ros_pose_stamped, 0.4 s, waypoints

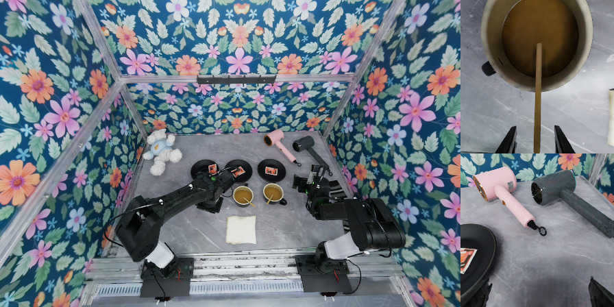R 369 -323 80, 91 -10 -41, -12 -99 -3, 96. L 215 158 96, 15 19 -97, -26 -94 -22, 35. Camera -126 67 876, 64 -2 -77, -2 -100 0
right_pose: {position: {x: 0.3687, y: -0.3228, z: 0.0802}, orientation: {x: 0.838, y: -0.061, z: 0.543, w: 0.019}}
right_gripper: {position: 0.0962}
left_pose: {position: {x: 0.2154, y: 0.1585, z: 0.0960}, orientation: {x: -0.983, y: 0.138, z: -0.063, w: 0.105}}
left_gripper: {position: 0.0345}

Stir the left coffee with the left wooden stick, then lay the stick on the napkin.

right_pose: {position: {x: 0.3688, y: -0.3228, z: 0.0803}, orientation: {x: 0.837, y: -0.062, z: 0.543, w: 0.019}}
left_pose: {position: {x: 0.2211, y: 0.1555, z: 0.0920}, orientation: {x: -0.982, y: 0.144, z: -0.068, w: 0.098}}
left_gripper: {position: 0.0338}
